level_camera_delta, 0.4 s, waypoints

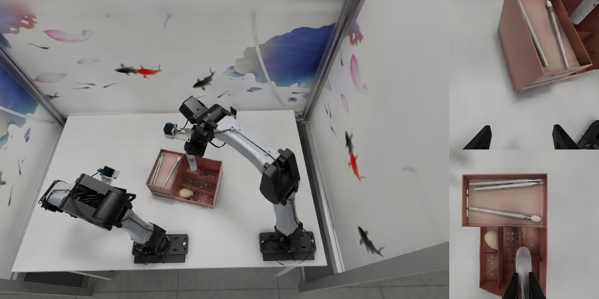R -140 778 469, -44 90 6, 22 4 97, 12. L -372 876 346, 60 64 47, 79 -38 -49, 60. Camera 990, -2 85 52, 100 2 0

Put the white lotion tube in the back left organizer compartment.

R493507510505502501496 L500500500500500500501
